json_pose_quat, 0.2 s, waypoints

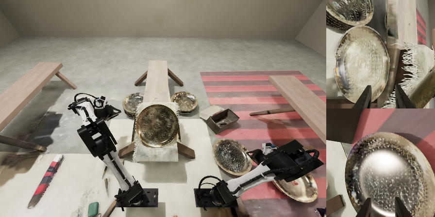R 230 -492 128, 59 19 -79, -48 -70 -53, 30. L 423 357 316, 52 -64 -56, 2 -65 76, 31. Camera -89 77 949, 66 -1 -75, 0 -100 1
{"right": {"position": [0.230, -0.492, 0.128], "rotation": [0.202, -0.886, 0.330, -0.257], "gripper": 0.030}, "left": {"position": [0.423, 0.357, 0.316], "rotation": [0.400, 0.876, 0.120, 0.241], "gripper": 0.031}}

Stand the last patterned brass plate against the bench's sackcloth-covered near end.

{"right": {"position": [0.196, -0.497, 0.122], "rotation": [0.231, -0.875, 0.357, -0.231], "gripper": 0.031}, "left": {"position": [0.424, 0.357, 0.316]}}
